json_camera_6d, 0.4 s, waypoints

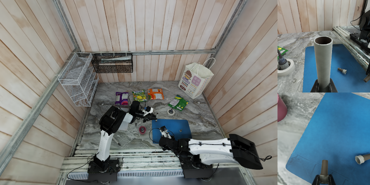R 178 343 831, -23 9 97, 92 -29 24, 13. L 131 195 874, 97 22 -9, -23 75 -63, 13. Camera 905, -2 -64 -76
{"right": {"position": [0.178, 0.343, 0.831], "rotation": [-0.306, -0.952, 0.014, 0.924, -0.294, 0.243], "gripper": 0.013}, "left": {"position": [0.131, 0.195, 0.874], "rotation": [0.072, -0.628, -0.775, -0.229, 0.745, -0.626], "gripper": 0.013}}

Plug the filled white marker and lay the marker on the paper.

{"right": {"position": [0.171, 0.314, 0.806], "rotation": [-0.054, -0.962, 0.269, 0.972, 0.011, 0.234], "gripper": 0.000}, "left": {"position": [0.132, 0.210, 0.890], "rotation": [0.080, -0.639, -0.765, -0.230, 0.735, -0.638], "gripper": 0.000}}
